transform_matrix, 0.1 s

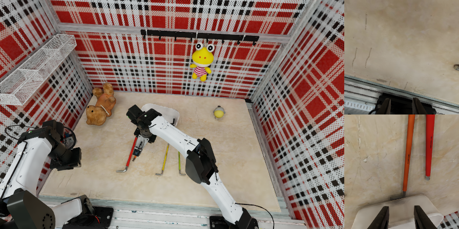R 350 110 97, 25 15 -96, 25 94 22, 35. L 169 385 127, 1 0 -100, 34 -94 1, 27. Camera -53 -29 802, 63 1 -78, 6 -100 3
right matrix: -0.936 0.247 0.250 0.350 0.290 0.944 0.154 0.110 -0.198 0.217 -0.956 0.097; gripper: 0.035
left matrix: 0.940 0.340 0.007 0.169 0.340 -0.940 -0.004 0.385 0.005 0.006 -1.000 0.127; gripper: 0.027

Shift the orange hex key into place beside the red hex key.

right matrix: -0.931 0.274 0.240 0.357 0.323 0.927 0.193 0.118 -0.169 0.257 -0.952 0.102
left matrix: 0.941 0.339 0.007 0.169 0.339 -0.941 -0.004 0.385 0.005 0.006 -1.000 0.127; gripper: 0.028
